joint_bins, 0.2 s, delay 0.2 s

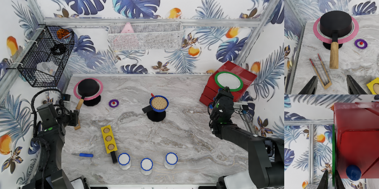R joints 4 86 37 49 34 91, 426 -371 234, 86 -50 1, 2 1 -100, 12. L joints 26 67 42 -13 24 21, 341 390 171, 83 -6 -56, -10 -99 -5, 52. Camera -116 58 874, 62 -1 -78, -1 -100 1

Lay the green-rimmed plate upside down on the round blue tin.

128 127 129 127 128 128 0 128 128 128 128 128 128 143
